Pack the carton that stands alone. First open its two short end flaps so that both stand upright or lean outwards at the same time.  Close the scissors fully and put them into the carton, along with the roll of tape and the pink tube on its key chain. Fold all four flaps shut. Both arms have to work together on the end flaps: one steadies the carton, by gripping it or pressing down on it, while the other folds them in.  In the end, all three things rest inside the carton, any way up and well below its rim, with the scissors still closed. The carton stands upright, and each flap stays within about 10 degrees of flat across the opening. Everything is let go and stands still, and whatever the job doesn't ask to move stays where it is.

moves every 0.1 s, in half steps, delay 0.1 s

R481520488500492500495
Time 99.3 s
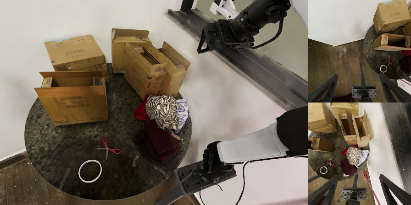C550 R561558357486589543595499532095 L391558304480586546593502536094

R462542478502486501495
R448556467502480501500
R441552465505478503494
R444544472510480504494
R444546476510480504500
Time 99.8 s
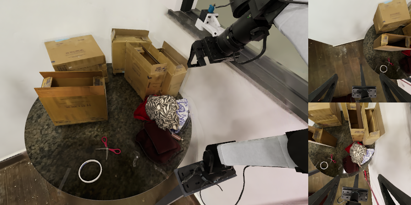C550 R552570351480590539590500544085 L391558304480586546593502536094

R444548476510482504495
R443548478508482505495
R443548478508482505500
R443548478508482505494
R441548477508482505494
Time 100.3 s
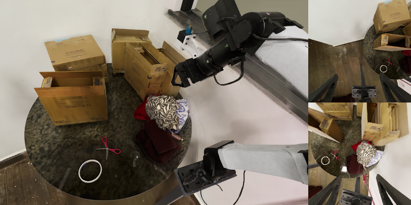C550 R540583344473590535581501559078 L391558304480586546593502536094

R441548477508482505500
R443546478508484505495 L519514519498502499488
R442546480507484507495 L538528538497502498488
R442546480507484507500 L554538553497502498493
R459528490507490507500 L534526540
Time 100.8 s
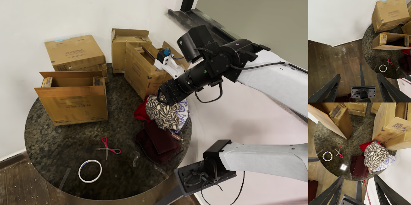C550 R529595337467589531571501571070 L397561309484588545595501531083

R457528489507490507494 L528526541499494502487
R452534486507488507494 L529528547499494502487
R442550475506482506500 L545538557497496501493
R457536485505488503500 L530528543
R455536488506488506495 L527526543498494499488
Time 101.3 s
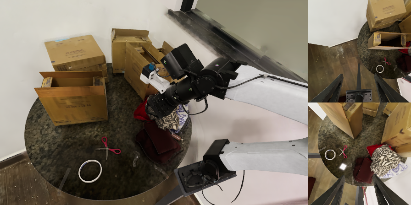C550 R520605331463589528562502579065 L406568317485589543596502529071

R451536488507488507495 L532526546500494500488
R441552477506482506500 L547536556497496501493
R457538485504488505500 L534530543
R454534487506488506495 L530530543497494501487
R447534486506486509495 L533530545499494502487
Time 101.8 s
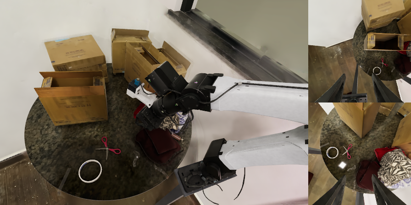C550 R513613327459588525554501584059 L414574325486590541596502528057

R438550475506482506500 L546536555497498501493
R456538484502488504500 L537528542
R452534486505488508494 L533524545500496500487
R446534485506486509494 L536518549502496501487
R439550473505480508500 L550524560502498501493
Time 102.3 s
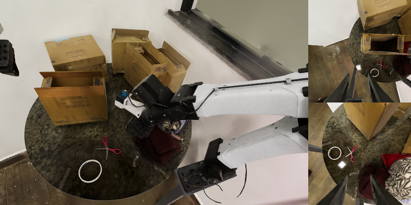C550 R503622323455587521544501590050 L422582334487592538596502528036

R456538479504486505500 L536516549
R451534483505486508495 L534518547502498501488
R443534481504484509495 L536514551502498501488
R435550471505478508500 L550520563502500501493
R452536479503482507500 L539518546
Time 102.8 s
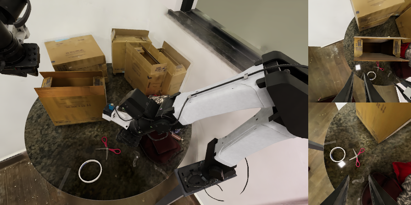C550 R496632318454587517535501594045 L430588342488593536597502526025

R447530479504482509494 L536522544500498500487
R439530476505480510494 L538520548500496500487
R435542468504476509500 L546522558500498500493
R442530475504480509500 L540522545
R441514484504482512495 L531520534499500502487
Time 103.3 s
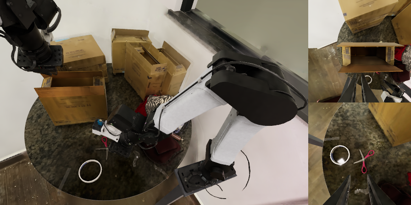C550 R489645313453588512524500597040 L441595353490593534597502524012

R441508484503484514495 L524512529499498502487
R445512482502482511500 L525508532
R457514482500484507500 L523510527
R465512485501486506500 L518514516
R466506486501488506500 L513510513
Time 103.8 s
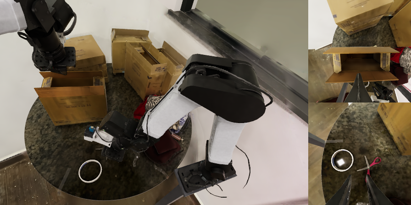C550 R482648311450586510518499598035 L445598358491593534597501524000

R470508484501488506500 L511506512498498503500
R474508486500488504500 L512506515
R475510487500490504500 L511508512
R475508487500490504500 L512510507495500504500
R478504486500490504500 L508508503495500504500
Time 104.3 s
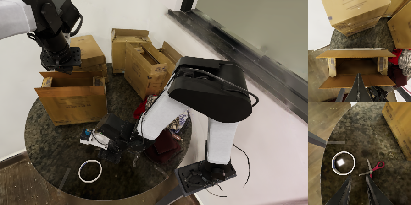C550 R479650310448585508514499599035 L448600361491593535597501523000

R481500488500492504500 L503504499
R485498490501492503500 L500502496
R486500491501494503500 L500502496
R488500493499494502500 L500502496
R488500493499494502500
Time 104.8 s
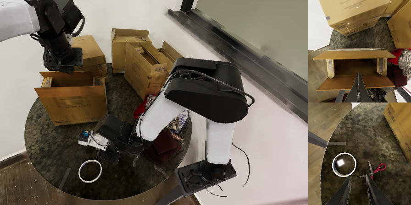C550 R478650309447585508513499599035 L448600361491593534597501523000

R490500494
R494500494 L499504497
R498502496 L497502498
hold
hold
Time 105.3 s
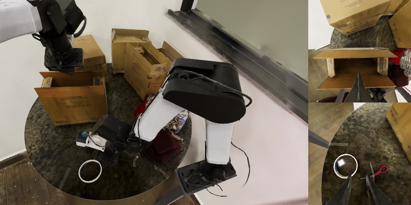C550 R477651308447584506510500599035 L448600361489594533597503523000

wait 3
L505524508
L508548514
L507554526
L504556531
L500536540
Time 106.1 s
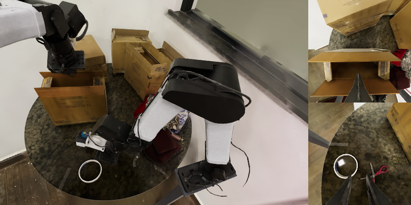C550 R477651308447584506510500599035 L449607363489594532597504524000

L495508549
L493492552507500497500
L488492542
L482506531
L482516529494502501500
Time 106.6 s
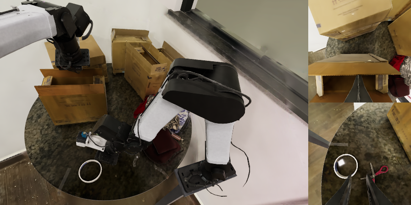C550 R477651308447584506510500599035 L449607373489593536597502525000

L486518515493504500500
L491514504493504500500
L499508464493504500500
L509498437
L511492426
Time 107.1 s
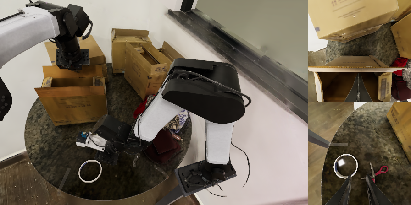C550 R477651308447584506510500599035 L447612373488594531597504525000

L521460430509504496500
L530442438520502494500
L525448449519500493500
L518460460515500495500
L514474471514498497500
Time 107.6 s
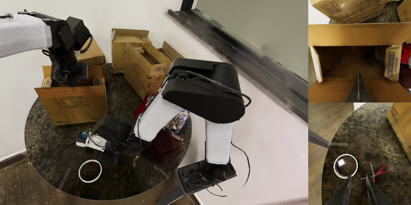C550 R477651308447584506510500599035 L451610356489595529597505523000

L509486463509498496500
L511486457508500498500
L508480472509500496500
L506474487509500496500
L516472515513504482518
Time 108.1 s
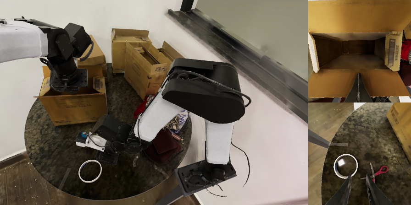C550 R477651308447584506510500599035 L452611350488595529597505523000

L528470530515510469518
L541468540516514456532
L548466547516518449519
L551464551518520445528
L557462555519524443519
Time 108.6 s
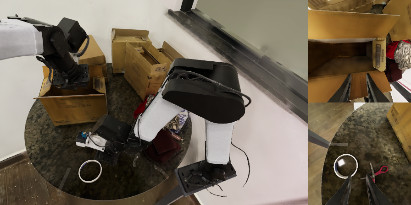C550 R477651308447584506510500599035 L457610355506594534597487520039

L560472555519524448525
L560484552518524450515
L554518539514520464510
L544540528510516473500
L545542519509512482500
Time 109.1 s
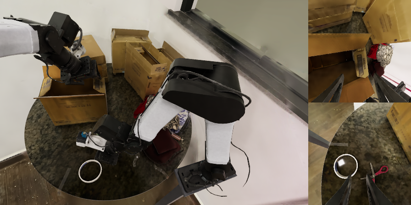C550 R477651308447584506510500599035 L465609364533586539591460510069

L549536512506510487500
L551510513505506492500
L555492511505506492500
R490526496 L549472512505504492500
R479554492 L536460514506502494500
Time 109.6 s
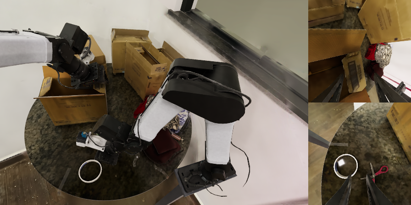C550 R476651308447584506510500599035 L472614365536585539590458507069

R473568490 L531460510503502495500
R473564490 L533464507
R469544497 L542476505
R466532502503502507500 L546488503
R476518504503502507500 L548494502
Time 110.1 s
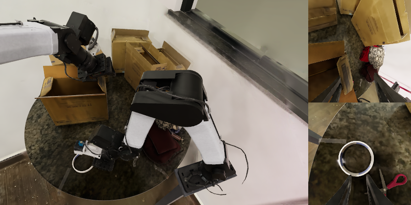C550 R472665307448585504509500600035 L479606369538583541590456506069

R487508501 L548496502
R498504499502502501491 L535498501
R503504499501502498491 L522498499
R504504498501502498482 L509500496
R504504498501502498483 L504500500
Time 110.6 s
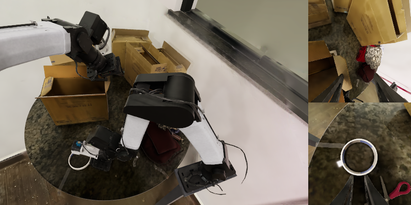C550 R470665307446584505509500600020 L485606369538584540590457506069

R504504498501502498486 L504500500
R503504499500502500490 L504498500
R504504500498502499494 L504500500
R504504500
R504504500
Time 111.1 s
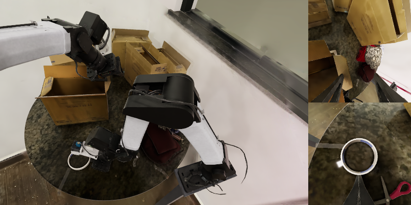C550 R470665307446584506510500599000 L485606369538584540590457506069

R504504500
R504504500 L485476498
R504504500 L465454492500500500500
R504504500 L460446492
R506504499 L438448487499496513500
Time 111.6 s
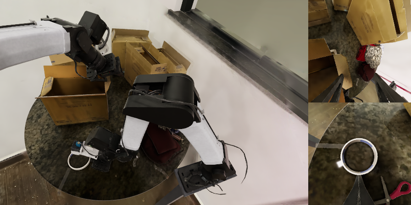C550 R470665307446584506510500599000 L483605368538584538590457507069

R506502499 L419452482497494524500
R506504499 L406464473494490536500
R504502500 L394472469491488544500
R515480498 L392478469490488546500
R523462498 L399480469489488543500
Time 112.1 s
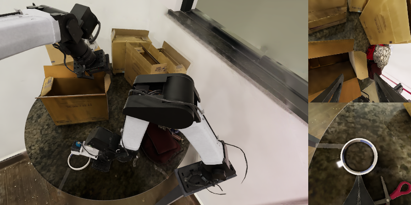C550 R470665307446584506510500599000 L470604366521592534595473515069

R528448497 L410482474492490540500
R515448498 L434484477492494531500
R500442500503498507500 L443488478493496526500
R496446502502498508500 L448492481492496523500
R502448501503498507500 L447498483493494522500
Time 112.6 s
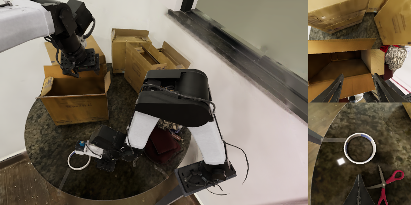C550 R476661306450586505510500599000 L460603363505595531597488519069

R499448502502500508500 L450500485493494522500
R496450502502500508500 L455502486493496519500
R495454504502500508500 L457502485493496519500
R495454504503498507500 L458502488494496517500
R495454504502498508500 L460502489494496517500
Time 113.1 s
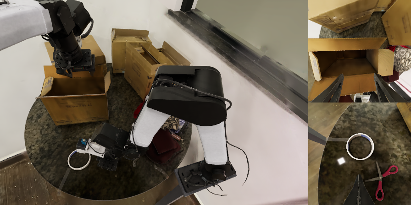C550 R477657305450586505510500599000 L455603362498596529597496522069

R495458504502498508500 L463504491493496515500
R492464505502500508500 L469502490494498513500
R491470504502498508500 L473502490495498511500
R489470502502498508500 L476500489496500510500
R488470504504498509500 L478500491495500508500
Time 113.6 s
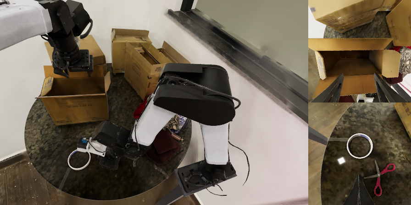C550 R478655305450587505510500599000 L453603362494596528597499523069

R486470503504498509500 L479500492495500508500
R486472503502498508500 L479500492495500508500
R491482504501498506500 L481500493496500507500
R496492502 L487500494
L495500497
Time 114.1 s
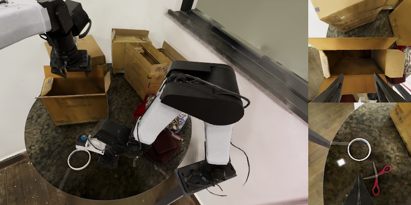C550 R477651306447585506510499599000 L451603361491596526597502523069

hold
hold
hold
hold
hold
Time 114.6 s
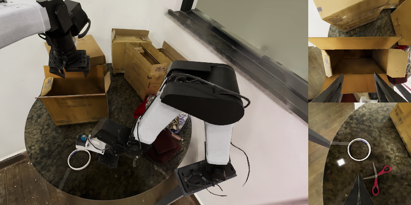C550 R477651306447585506510500600000 L450603361491596526597503523069

R480508513500504500514
R459514528500506500511
R439522544502508501520
R437534550501510498511
R449546543499510494516
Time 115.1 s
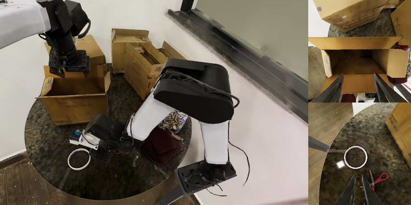C550 R468651312444583508513499599023 L450603361491596526597503523069

R458548537499508494510
R472542525499506494505
R482546517499504494500
R487550509499504494500
R487552506499502494500
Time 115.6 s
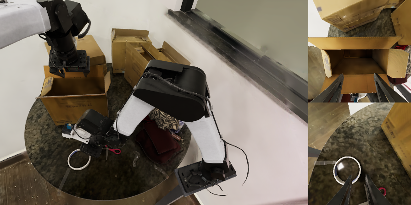C550 R461656317445583509516499599032 L450603361491596526597503523069

R490548505
R490534505
R490530505
R488530504
R487534506
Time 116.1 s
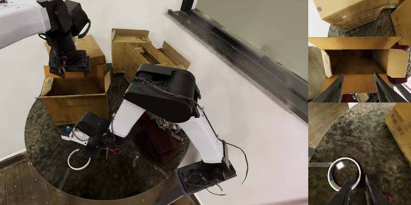C550 R460660317447584509516500599032 L450603361491596526597503523069

R488536504
R490536505
R492530505
R493524503
R496520502
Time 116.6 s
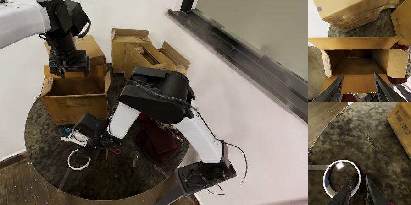C550 R459663317447584509516500599032 L450603361491596526597503523069

R496520502
R496520502
R496520502
R499518502
R499510502
R500506500
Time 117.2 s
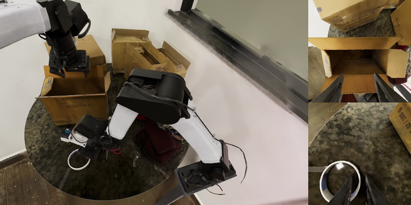C550 R458665318447584509516500599032 L450603361491596526597503523069

R503506499
R504506500
R504506500
R504504500
R506504499
R511504498499502497495
R515502498499502497495
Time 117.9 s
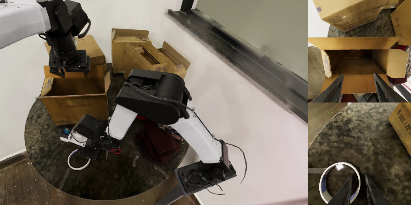C550 R457665318446584509516500599030 L450603361491596526597503523069

R515502498499502497492
R515502498499500497492
R515502498500500496492
R515502498500500496492
R515502498500500496492
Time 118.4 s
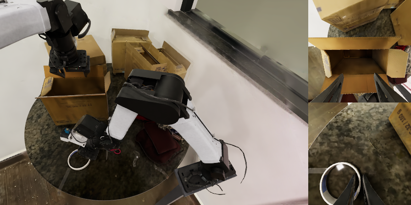C550 R457665318446583509516500599016 L450603361491596526597503523069

R514502500500500496493
R514502500500500496495
R514502500500500496495
R514502500500500496495
R513502501500502496495
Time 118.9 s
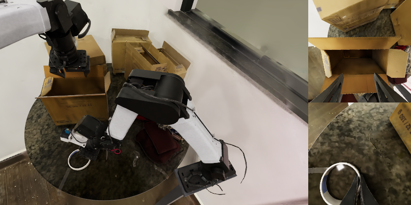C550 R457665317445583509516501599006 L450603361491596526597503523069

R511500502500502496495
R509500501500500496495
R507500500500500496506
R503500499
hold
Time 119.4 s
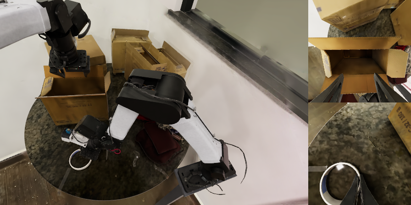C550 R459665318446584510517500599006 L450603361491596526597503523069

hold
hold
L469504492501494513500
L439508485500490526500
L434510482501490529500
R507474497 L414500479501488536500
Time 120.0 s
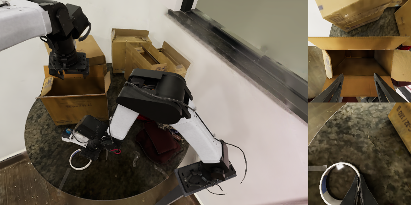C550 R459665318447584510517500599006 L448606360486596524597508524069

R517448496 L403484481508486540500
R517440496 L412474482510488537500
R503418502502500508500 L416480483509490534500
R490400508502500515500 L421490486510492532500
R486408510504500517500 L435494487507494526500
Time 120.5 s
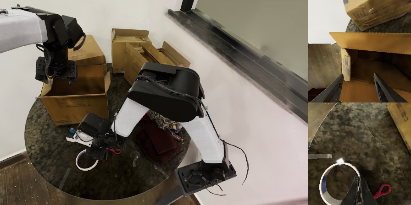C550 R467658316454588508518500598006 L433611356465591521591528530069

R488404519504502517500 L445496489507496519500
R493406526503504514500 L456492496509498513500
R501404532501504513500 L459496493509498508500
R501398536501506513500 L459486493507498507500
R503398537501506513500 L458474492508500505500
